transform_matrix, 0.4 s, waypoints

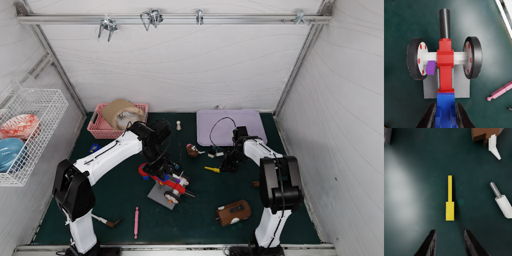R 355 -208 60, 13 40 -91, 95 -30 0, 37. L 263 46 153, -15 -27 -95, -88 48 0, 24. Camera -125 -61 900, 65 -1 -76, -1 -100 0
right matrix: 0.277 0.953 0.127 0.355 0.864 -0.304 0.401 -0.208 0.420 -0.002 -0.907 0.060; gripper: 0.037
left matrix: -0.453 -0.878 -0.151 0.263 -0.835 0.478 -0.271 0.046 0.311 0.003 -0.950 0.153; gripper: 0.024

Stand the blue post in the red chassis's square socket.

right matrix: 0.276 0.953 0.127 0.355 0.864 -0.304 0.402 -0.208 0.421 -0.001 -0.907 0.060; gripper: 0.036
left matrix: -0.448 -0.882 -0.147 0.263 -0.838 0.471 -0.275 0.046 0.311 0.000 -0.950 0.143; gripper: 0.000
